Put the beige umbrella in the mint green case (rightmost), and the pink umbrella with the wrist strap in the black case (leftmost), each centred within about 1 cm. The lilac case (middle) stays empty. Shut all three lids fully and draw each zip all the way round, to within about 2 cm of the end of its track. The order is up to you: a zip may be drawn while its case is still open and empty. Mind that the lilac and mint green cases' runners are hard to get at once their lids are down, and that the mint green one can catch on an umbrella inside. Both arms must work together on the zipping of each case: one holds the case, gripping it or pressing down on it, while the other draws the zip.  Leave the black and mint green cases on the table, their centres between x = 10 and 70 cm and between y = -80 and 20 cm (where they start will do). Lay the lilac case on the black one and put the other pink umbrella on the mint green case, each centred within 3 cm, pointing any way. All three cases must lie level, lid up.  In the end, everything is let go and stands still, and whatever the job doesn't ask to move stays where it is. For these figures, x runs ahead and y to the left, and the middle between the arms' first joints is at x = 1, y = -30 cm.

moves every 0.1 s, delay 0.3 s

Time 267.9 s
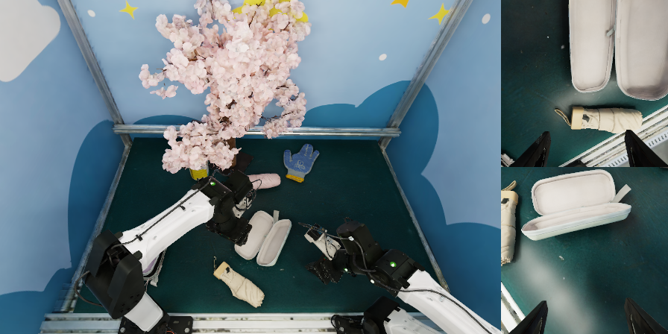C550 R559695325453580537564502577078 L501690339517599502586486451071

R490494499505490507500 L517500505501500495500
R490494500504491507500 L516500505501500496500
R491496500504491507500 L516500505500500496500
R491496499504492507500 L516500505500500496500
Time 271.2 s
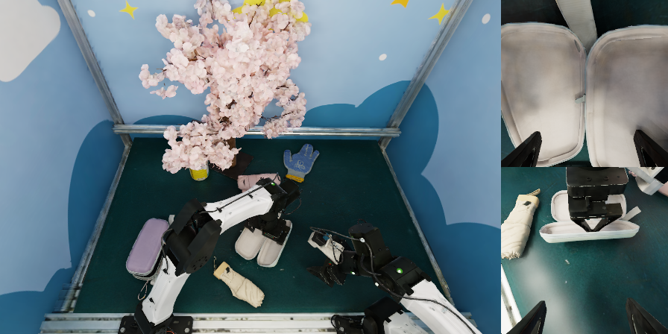C550 R559694324441572536552499586079 L526712349501600497588498453089

L493518497500499505500
L492517497500499505500
L491518497500500505500
L490519496499500505500
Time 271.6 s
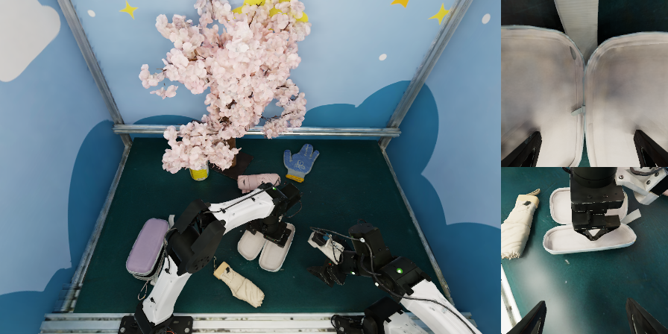C550 R559694324441572536552499586079 L528716349502600498588497453089

L490521496499500505500
L490519495499500506500
L490516495499500506500
L489514495499500506500
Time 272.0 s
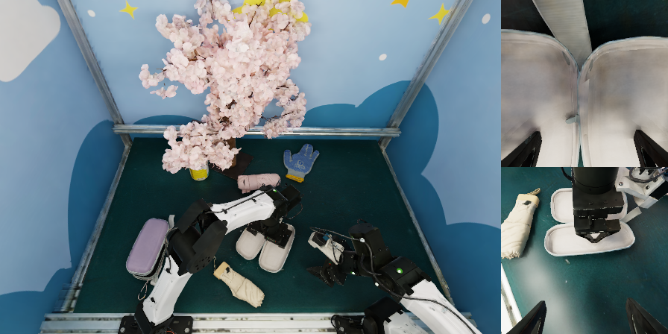C550 R559694324441572536552500586079 L529718349503600499588497453089

L489512495499499506500
L488512495499499506500
L488512495498499506500
L488513495498500506500
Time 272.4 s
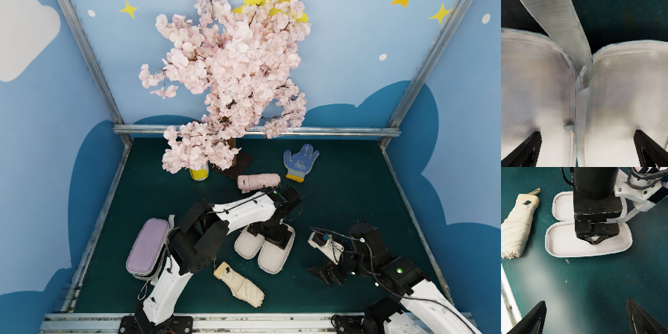C550 R559694324441572536552500586079 L529719349503600499588497453089

L488512495498500506500
L489512495498500505500
L489512496498500505500
L489497496498500505500
L488481496498500505500
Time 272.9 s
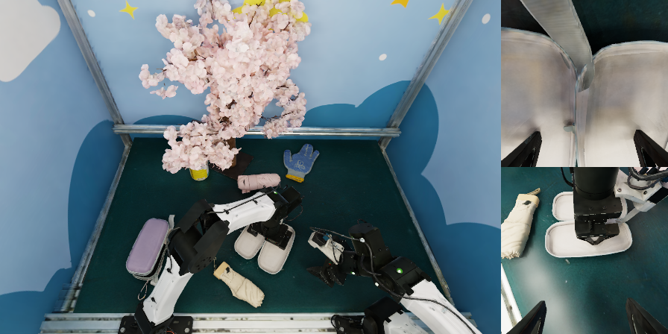C550 R559694324441572536552500586079 L529719349503600500588498453089

L488469496498500505500
L487466499498500497495
L486467502499500488495
L481474502498500480492
L482476508499500473492
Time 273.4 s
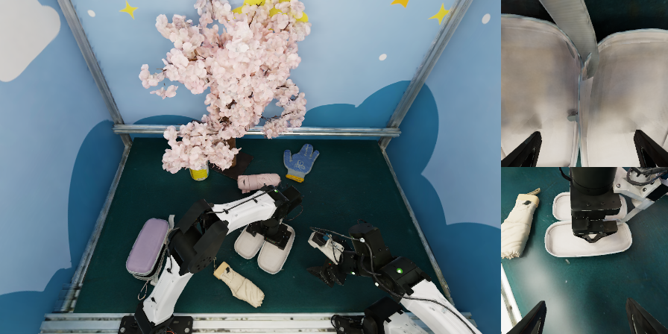C550 R559694324441572536552500586079 L528717348500600498588499453088

L489479513500501469492
L496481513501503467492
L499482513502504465492
L499481512503504464492
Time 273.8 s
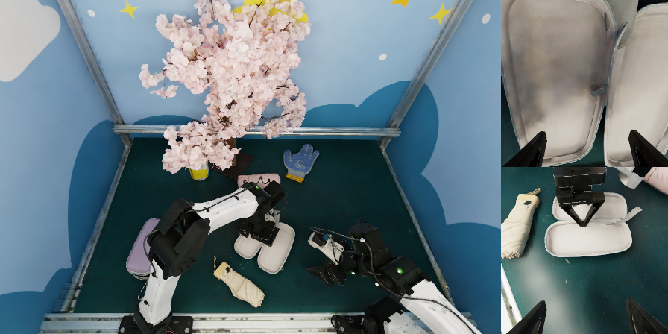C550 R559694324441572536552500586079 L519714347512599493589486457078

R489505509499499499500 L502483512504504468492
R478511517499498498500 L506484511505505473492
R473512523499499498500 L509485510506505478492
R470507531502501499500 L508492508506505483492
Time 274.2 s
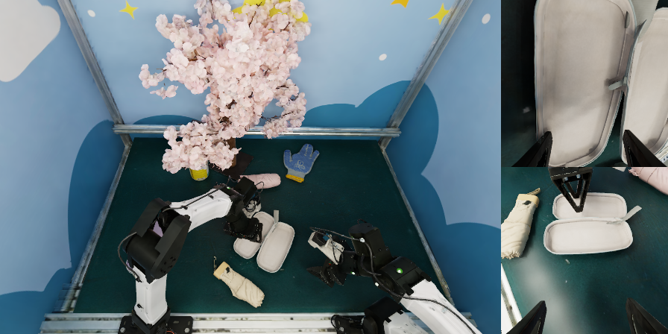C550 R558695324441573535551500586079 L513715349541591489582459461065

R469500536505502500500 L507497507505504488492
R467493538507502502500 L507501506505504491492
R474487533508502504500 L506501504504503493492
R478487529508502504500 L504505503503503494492
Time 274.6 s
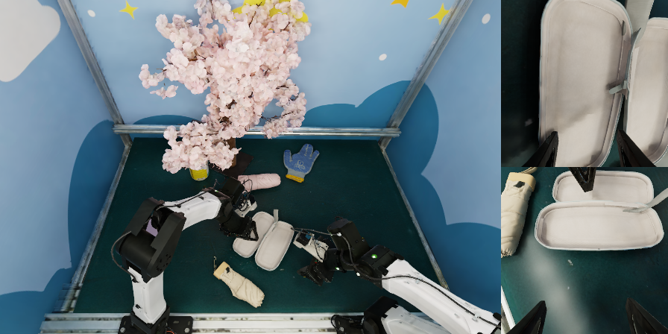C550 R552704326446580525547505588079 L513716350552585490576449460054

R480488525506502503500 L503507501502503496492
R480491523505501502500 L502509500501503497492
R482491522505502502500 L501511499501502498492
R485491519505502503500 L500512498500502498492
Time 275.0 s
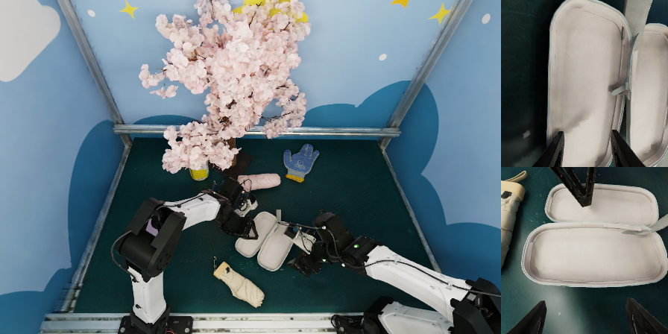C550 R546706332447581526547503588079 L514717352555583492573447458043

R486490518504502503500 L499512497500502499492
R486490517504501503500 L498513496499502499492
R486490517504501502500 L497514495498502500492
R486491516504501502500 L496515494498502501492
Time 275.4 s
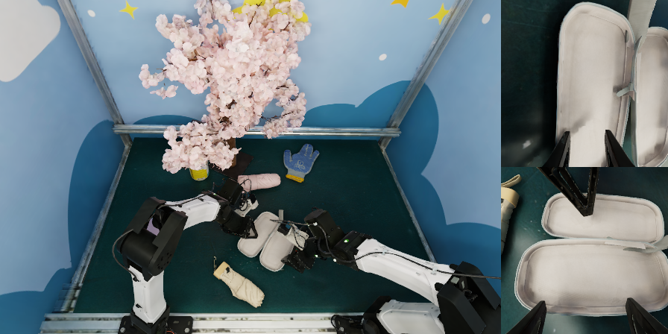C550 R542708335448581526547502588079 L515718353557582494572446456031

R488491515504501502500 L496515494498502501492
R491490513504501503500 L495514493498502502492
R493489512504502503500 L495513493497502502493
R494488511504502503500 L494512492497502502494
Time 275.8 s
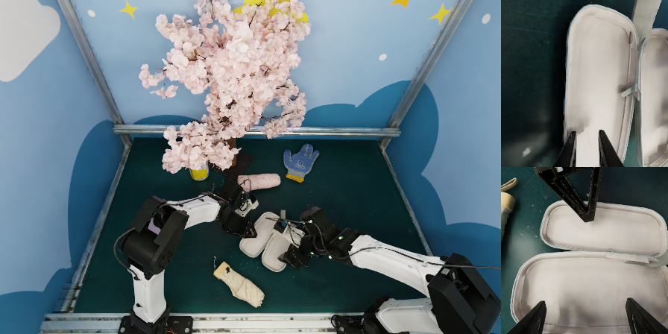C550 R540708337448582525547502588079 L516718353559581494571445456019

R494489510503502503500 L494511492497502502495
R494489510503501503500 L494511492497502502495
R494490509503501503500 L494510492498502502500
R496494506 L495509492498502502500
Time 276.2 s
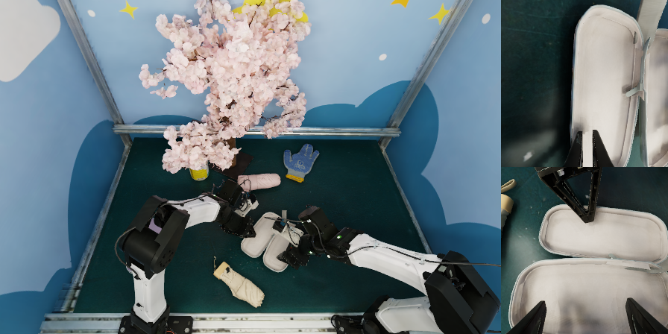C550 R539708338448582526547502588079 L516719354559580495571445456006

R499498503 L495508493498501502500
L495508494498500503500
L495508494498500503500
L494508494497500503500
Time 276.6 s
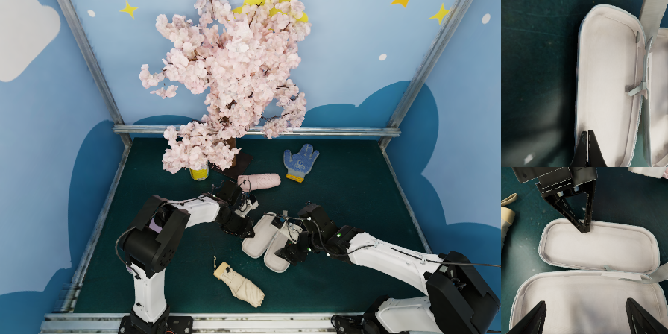C550 R537706340446579529547500588079 L516720354560580494570444455000

R508507498500502500500 L494508493497500503500
R515514496500504500500 L494508493497500503500
R520521492500506499500 L495508494498500503500
R523523491499507499500 L495508494498500503500
R517515494501505500500 L495508494498500503500
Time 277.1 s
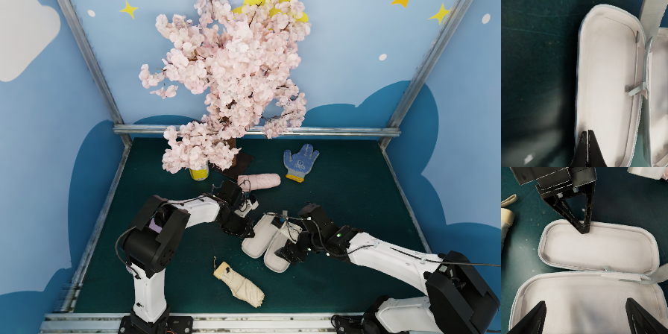C550 R538706340446579529548500588079 L516720354560580494570444455000

R513511498501504501500 L494508494497500503500
R510510498502503501500 L494508493497500503500
R509511497 L494508493497500503500
R508511496 L495508494498500503500
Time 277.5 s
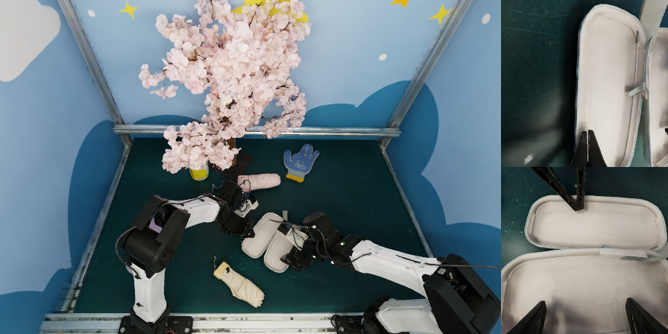C550 R543713338449580531552501585079 L516720354560580494570444455000

R507510497 L495508494498500503500
R506511497 L495508494498500503500
R506514496 L494508493497500503500
R507517495 L494508493497500503500
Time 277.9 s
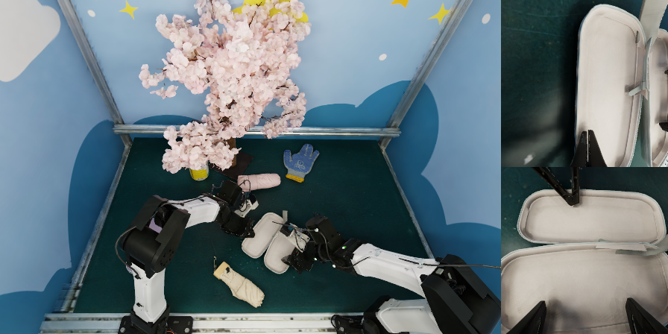C550 R544715338449579533554500584079 L516720354560580494570444455000

R507515495 L494508493497500503500
R506511495 L495508494497500503500
R507510494 L495508494498500503500
R507510493497501498500 L495508494498500503500
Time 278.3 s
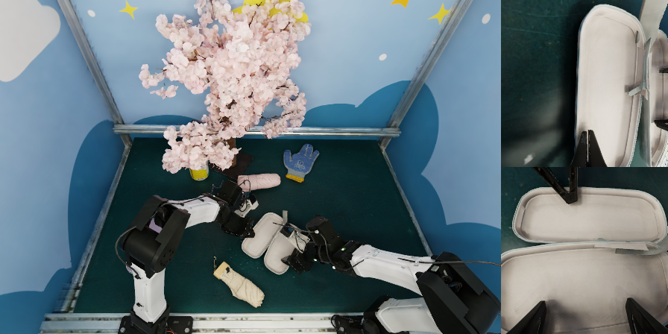C550 R544716339448578534554500584079 L516720354560580494570444455000

R507510493497501498500 L495508494498500503500
R507510493497501498500 L494508494497500503500
R507509493497500498500 L494508493497500503500
R507509493497500497500 L494508494497500503500
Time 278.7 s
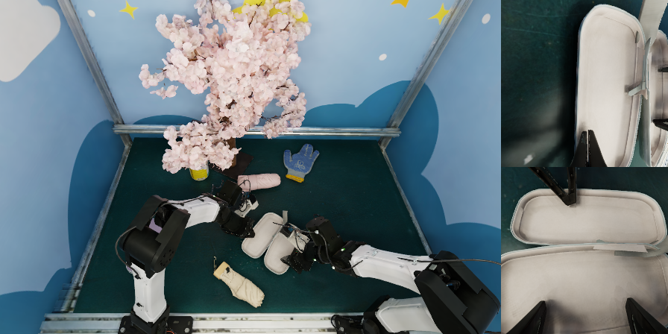C550 R544717339448578535554499584079 L516720354560580494570444455000

R505507494498500497500 L494508494498500503500
R505507494498500497500 L494508494498500504500
R505507494498500497500 L494508494498500504500
R505506494497499498500 L494508494498500504500
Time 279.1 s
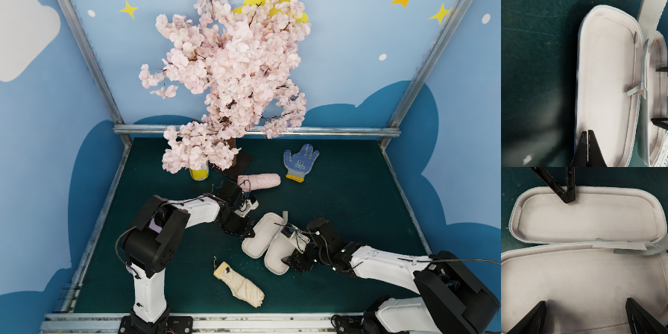C550 R545717339447578535555500583079 L516720354560580494569444455000

R511516487492500493500 L494508494498500503500
R518525480487500488500 L494508494498500503500
R523532476485501486500 L494508494498500504500
R527538471483501484500 L493509494498500504500
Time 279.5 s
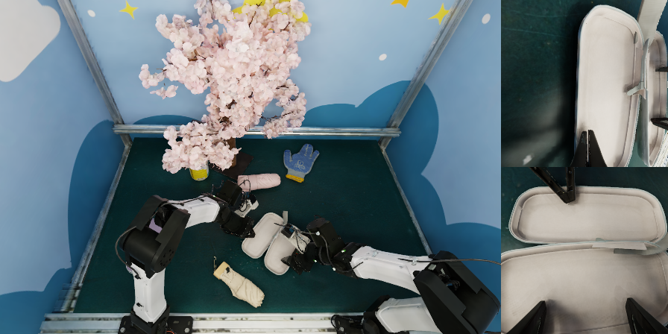C550 R545717339447577535555500583079 L516720354560579494569444455000

R527537471484501485500 L493509494498500504500
R526535472485501485500 L493509494498500504500
R526533472485501485500 L493509494498500504500
R526533472485501486500 L493509494498500504500
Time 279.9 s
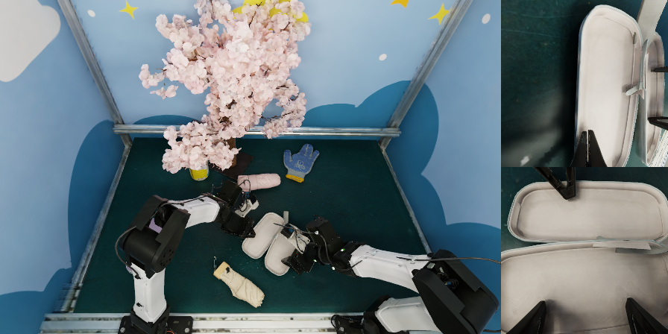C550 R545718338448579533555501584079 L516719353561579494568443455000

R526533472485501486500 L493509494498500504500
R526533472485501486500 L493509494498500505500
R526533472485501486500 L493509494498500505500
R526533472485501486500 L493509494498500504500
R526533472485501486500 L493492494498500504500
R526533472485501486500 L493474493498500505500
R526533472485502486500 L493458487500501507512
R526531473485503487500 L494446482504503509512
R526532472484504487500 L497436479510504510525
R526532472484504487500 L501430478515506510517
R526532472484504487500 L500446486512504506509
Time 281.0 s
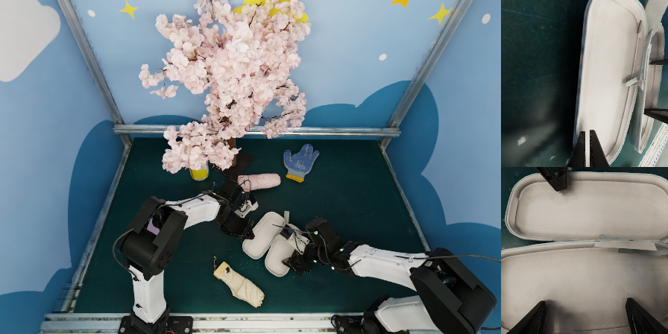C550 R545719338449580533553499585079 L515716350556582490572446457007

R526531473484504487500 L498465495508501503500
R526532472484504487500 L496481503505498501500
R526532472484504487500 L497484506504498500500
R526532472484503487500 L500483507505498498500
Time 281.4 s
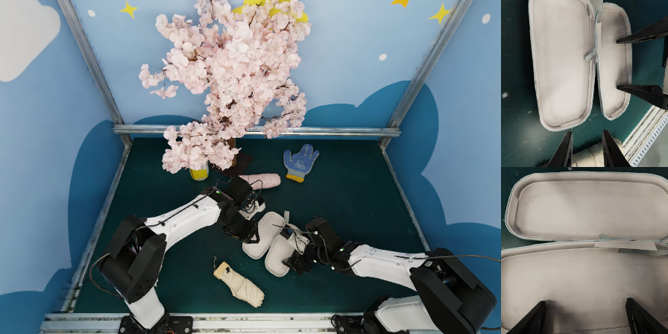C550 R545719338449580533553499585079 L516702342547588493572457446028

R526531473484504487500 L502482507505499497500
R526531473484504487500 L503482508505499496500
R526531473484504487500 L504483507504499496500
R526531473484503487500 L502488505503499497500
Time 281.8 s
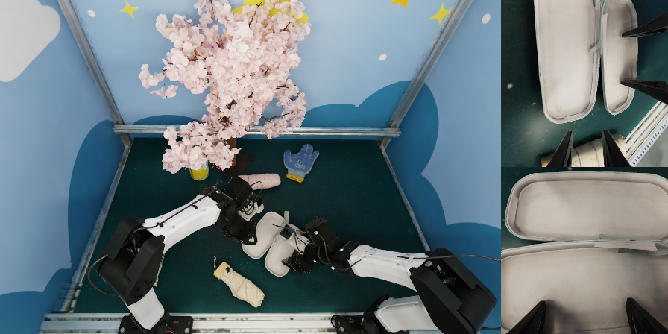C550 R545719338449580533553499585079 L514702341544590493574459447028

R526531473484504487500 L501495503
R526531473484503487500
R526531473484503487500
R526531473484503487500
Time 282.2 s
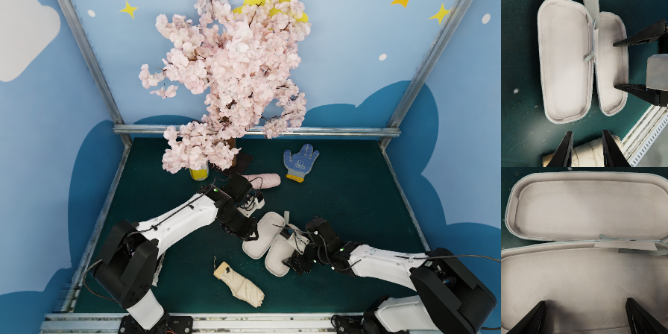C550 R545719338449580533553499585079 L515697343547588497573459445028

R526530473485504487500
R525530473485504487500 L504503502495494502500
R526531473484503487500 L507505504491487503500
R526532472484504487500 L510508505487482504500
R526531473484504487500 L511514503484479506500
R526531473485503487500 L510517501482478508500
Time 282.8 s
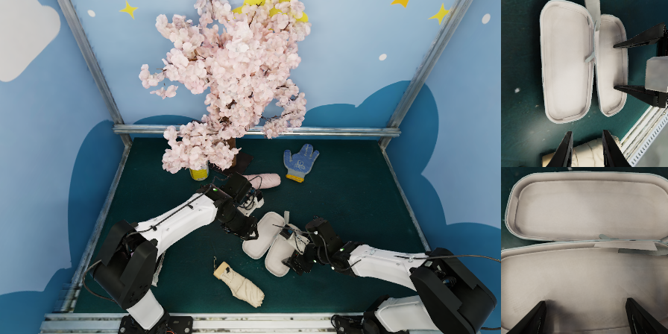C550 R545719338449580533553499585079 L515697344547588498575459448028

R526532472484503487500 L510516500482478508500
R526531473484503487500 L510515500482478508500
R526531473484503487500 L509515499482478508500
R526531473484503487500 L509516499482477509500
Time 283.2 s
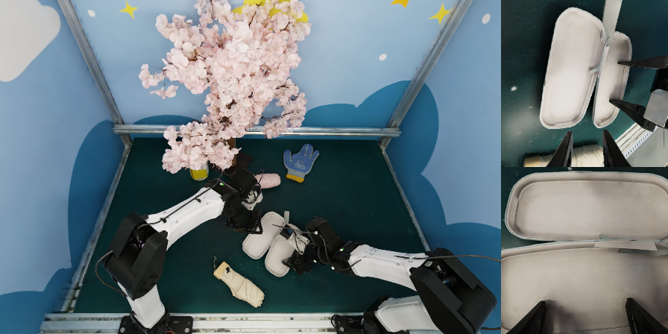C550 R545719338449580533553499585079 L518698347545589496584456470028

R526530473485503487500 L509517498481477509500
R525530473485504487500 L509517498481477509500
R526531473485503487500 L508517497481478509500
R526532472484504487500 L508517496481478509500
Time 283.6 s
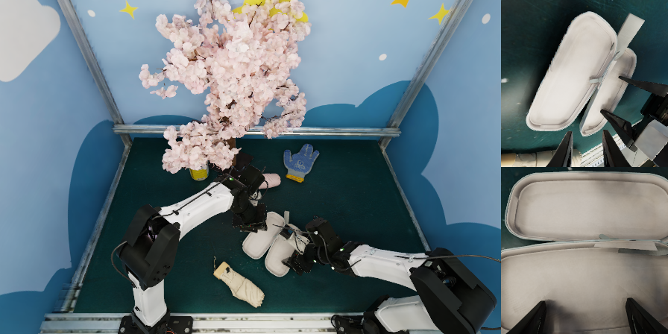C550 R545719338449580533553499585079 L522700350543590493590457496028

R526532472484504487500 L509517495480478509500
R526531473484503487500 L511518496480478509500
R526531472484503487500 L513520496480478508500
R526531472484503487500 L513521495479478508500
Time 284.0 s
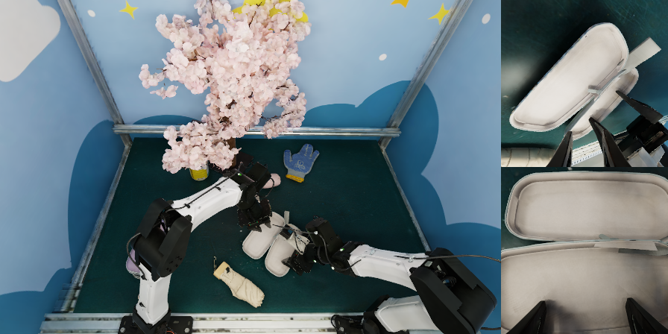C550 R545719338449580533553499585079 L525702352540591489590463523028

R526531473484503487500 L513521493479478508500
R526532472484504487500 L512520493478478508500
R526531472484504487500 L511519491479478508500
R526531473484504487500 L506517489483484507500
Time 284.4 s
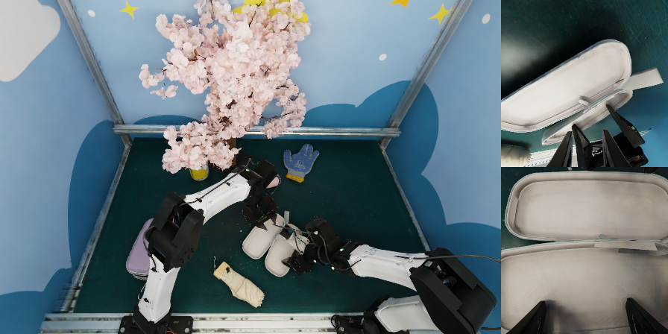C550 R545719338449580533553499585079 L530705356540590484582473550028

R526532472484503487500 L504517487482484507500
R526532472484503487500 L504517487481483507500
R526531473484503487500 L503516488484487507500
R526531473484503487500 L501518487487491506500
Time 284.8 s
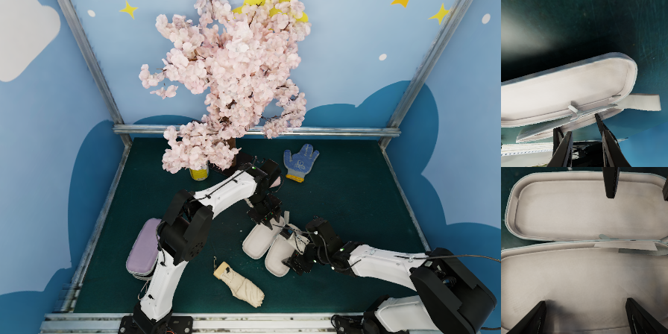C550 R545719338449580533553499585079 L533707357540590481573482566028

R526531472484503487500 L499519487489495505500
R526531473485503487500 L499520488491496505500
R526531473484503487500 L499521487491498505500
R526531473484503487500 L500520487492499504500
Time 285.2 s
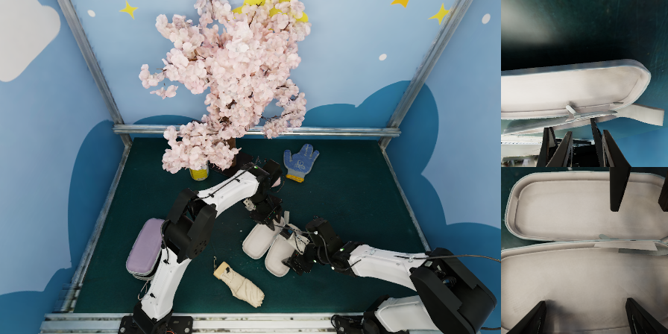C550 R545719338449580533553499585079 L534709357541589478564490576028

R526531473484504487500 L499518488493500504500
R525530473485503487500 L499516488494500503500
R526531473485503487500 L499515488494501503500
R526531473484504487500 L499515488494501503500
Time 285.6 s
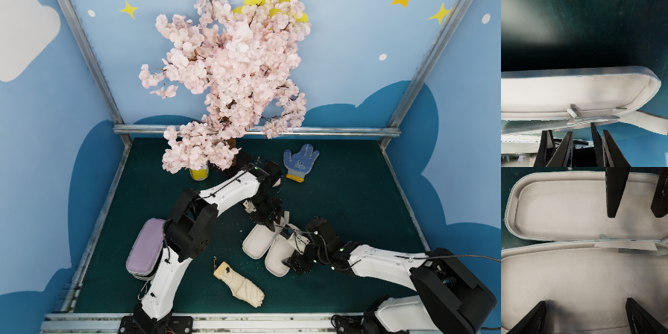C550 R545719338449580533553499585079 L534710357540588476562493579028

R526531472484503487500 L499515488494501503500
R526531473484503487500 L498514489495501503500
R526531473484503487500 L498511490496501503500
R526531472484503487500 L499505493497501502500
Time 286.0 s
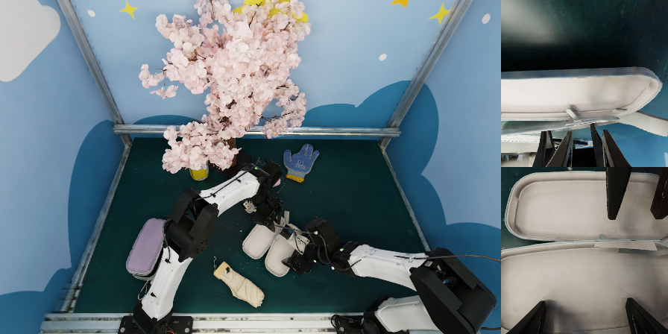C550 R545719338449580533553499585079 L534711357540588476561494579028

R525530473485503487500 L499501496
R526530473485504487500 L499499499
R526531473484504487500
R526532472484504487500
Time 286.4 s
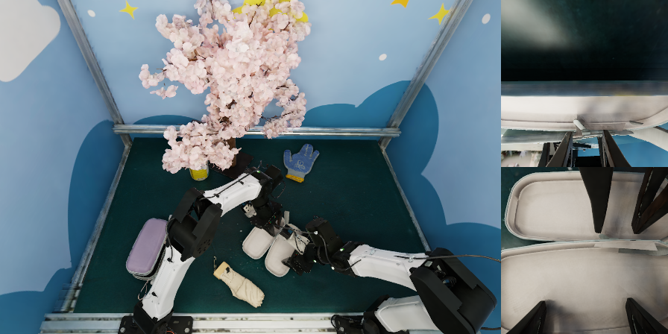C550 R545719338449580533553499585079 L534714354538588472562498578028

R526532472484503487500 L500498502
R526531473484504487500 L500498502
R526532472484504487500 L501498502
R526531472484503487500 L501498502
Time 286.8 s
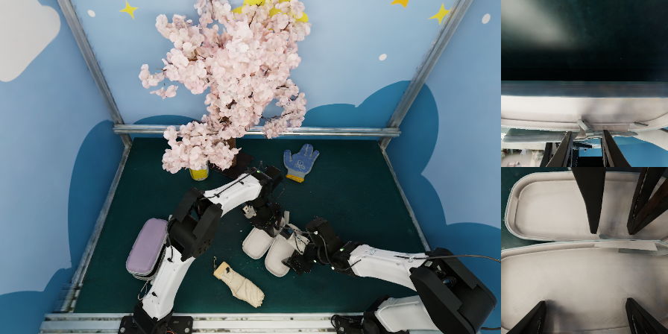C550 R545719338449580533553499585079 L534714354537588471562500578028

R526531472484503487500 L501499502
R526532472484504487500
R526532472484504487500
R526532472484504487500
R534543464480504482500
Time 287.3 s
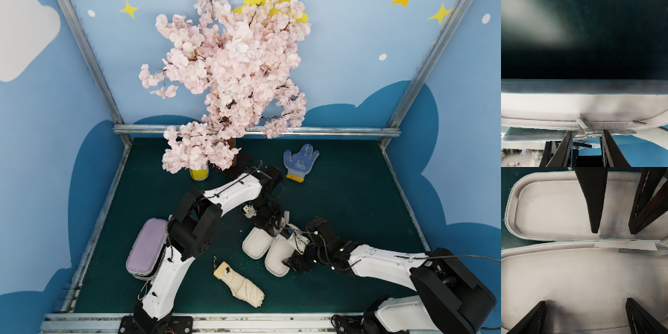C550 R545719338449580532553500585079 L534714354538588471562499578028

R543555454475505478500
R542552455476505478500
R541551456476505479500
R541550457477505479500
R541550457477505479500
R541550457477504479500
R541550457477504479500
R541550457477504479500
R541550457477504479500
R541550456477504479500
R541550456477504479500 L500504500
R542550456477504479500 L500507500
R542550456477504479500 L500508500
R541550456477504479500 L499509499
R541550456477504479500 L498509498
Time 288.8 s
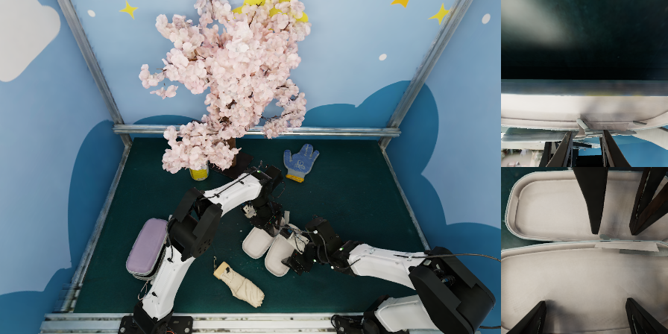C550 R545719338449580532553500585079 L534714354538588471562499578028

R542550456477504479500 L498508495
R542550456477504479500 L498507492
R541550456477504479500 L497506491
R541550456477504479500 L496504491
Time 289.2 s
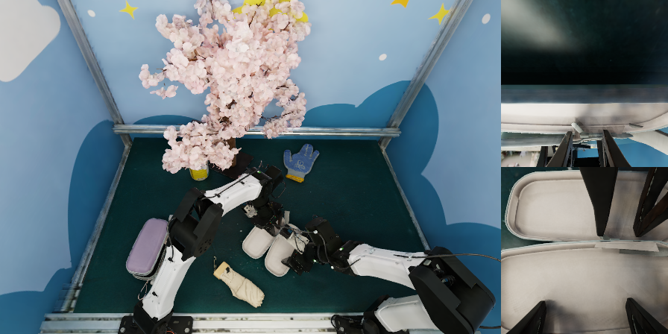C550 R545719338449580532553500585079 L535715355539588472562497578028

R541549457477504479500 L497501493
R542550456477504479500 L498498495
R542550456477505479500 L498497496
R542550456477505479500 L498497496
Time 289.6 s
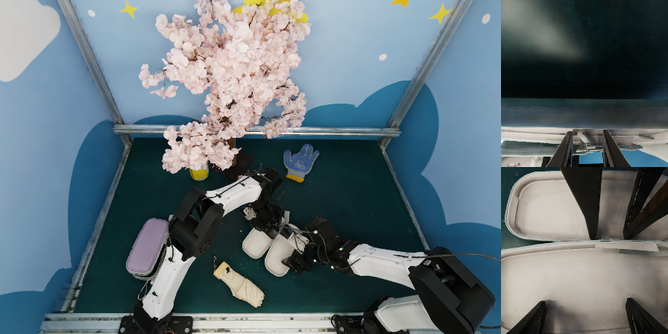C550 R545719338449580532553500585079 L534718353538588471562499578028

R542550456477505479500 L498497495
R542550456477505479500 L498497496
R542550456477505479500 L498497496
R542550456477505479500 L499497496
R542550456477505479500 L499497496
